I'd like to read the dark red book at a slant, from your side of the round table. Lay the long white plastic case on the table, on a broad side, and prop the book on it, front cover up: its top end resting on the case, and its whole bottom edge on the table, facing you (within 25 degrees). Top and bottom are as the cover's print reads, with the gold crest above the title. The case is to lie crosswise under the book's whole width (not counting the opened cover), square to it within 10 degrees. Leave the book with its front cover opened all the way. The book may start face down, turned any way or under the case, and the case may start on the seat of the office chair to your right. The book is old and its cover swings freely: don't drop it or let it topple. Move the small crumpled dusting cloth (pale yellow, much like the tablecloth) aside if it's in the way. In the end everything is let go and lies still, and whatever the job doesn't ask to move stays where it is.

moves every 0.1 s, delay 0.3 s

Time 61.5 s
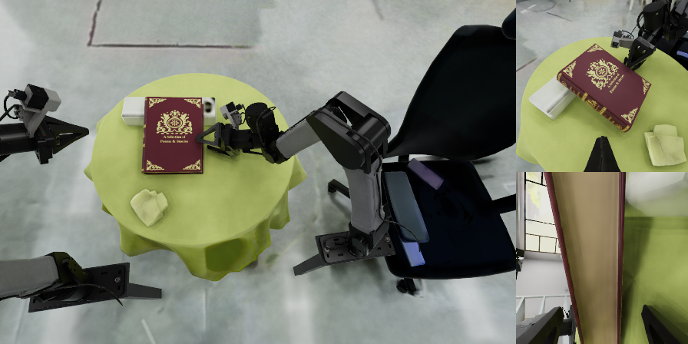C563 R468668353405531506531592522075 L414633333571548552561496421000

R506491500504498502460 L502493521506495503500
R506491500504498502460 L498494515506496503500
R505489502504498503460 L497495512506497503500
R503485504505499504464 L498496510506499502500
R501485504504499504474 L499496509506499502500
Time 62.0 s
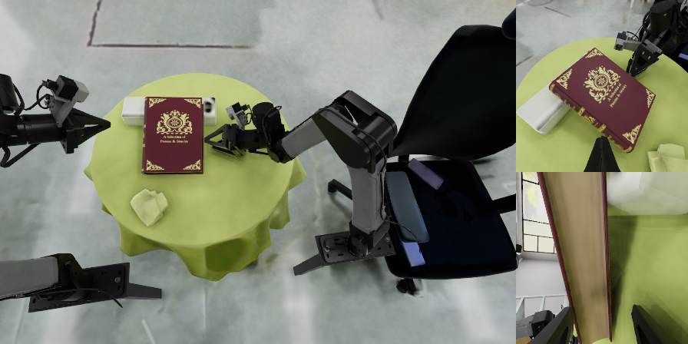C563 R472669353406533506533592521046 L421634340569550552563494422000

R499487502504499504500 L499496508506500503500
R498491500503499503500 L499496507505500502500
R499495501 L499496506505500502500
R499496501 L499497504503500501500
R499497503502501501500 L500498502
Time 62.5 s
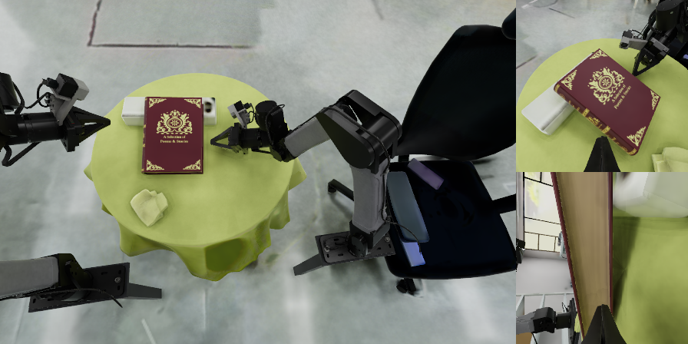C563 R474668353405531505532592523000 L420634341568550554564495423000

R499498505502502500500
R499498508502504499500
R499498512502506498500
R499498516503508498500
R498498518503509497500
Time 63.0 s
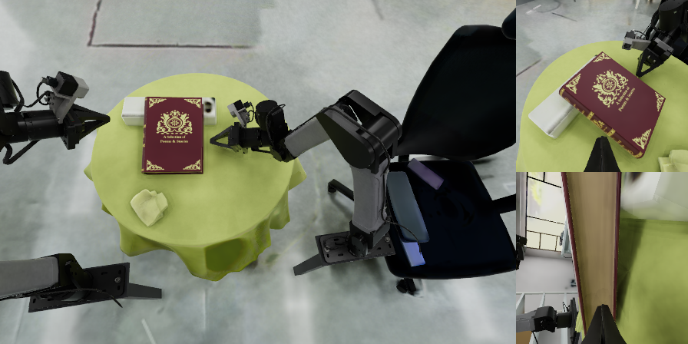C563 R473666353405530505530592525000 L420633343568548556564499423000

R498498519503510497500
R497497517503508497500
R497496517503508497500
R496496518503508497500
R496496519502508497500
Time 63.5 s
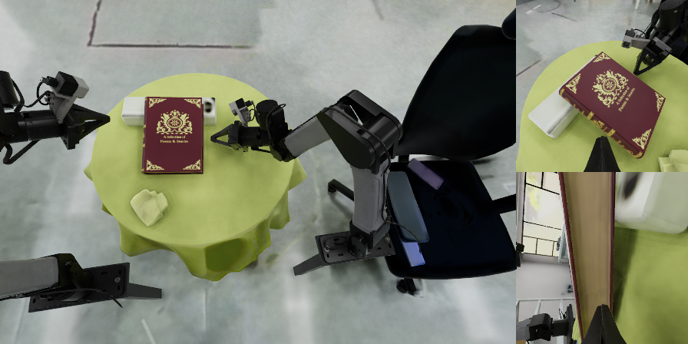C563 R474667356406531511533591526000 L420633343568548556564499423000

R496498516502507497500
R497499512501506497500
R498501509500505497500
R498501509499504497500
R498500508499504498500
